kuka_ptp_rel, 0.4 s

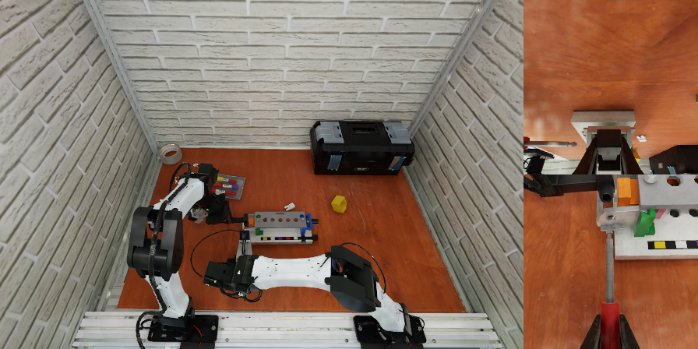R joints 80 128 99 -52 40 75, 190 128 62, 64 1 -77, 2 -100 0, 16. L joints -7 103 73 -56 25 -99, 328 195 80, 1 -41 -91, 100 2 0, 19. Camera -118 80 895, 62 0 -78, 0 -100 1

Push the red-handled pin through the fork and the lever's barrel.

R: GRIP(0.0)
L: PTP_REL {A1 -0.01, A2 0.05, A3 -0.59, A4 0.63, A5 0.00, A6 -0.03}
L: GRIP(0.0)
